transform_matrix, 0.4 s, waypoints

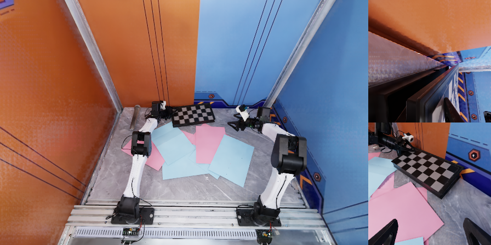R 510 -245 156, 57 73 -39, 79 -62 -1, 83. L 690 131 47, 60 -74 -32, -3 -42 91, 36. Camera -140 54 873, 65 1 -76, 1 -100 0
right matrix: 0.244 0.787 0.567 0.510 0.302 -0.617 0.727 -0.245 0.922 -0.006 -0.388 0.156; gripper: 0.083
left matrix: 0.802 -0.031 0.597 0.690 0.531 -0.420 -0.735 0.131 0.274 0.907 -0.320 0.047; gripper: 0.036

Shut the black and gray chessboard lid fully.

right gripper: 0.084
left matrix: 0.767 -0.087 0.636 0.691 0.526 -0.482 -0.700 0.184 0.368 0.872 -0.324 0.062; gripper: 0.040
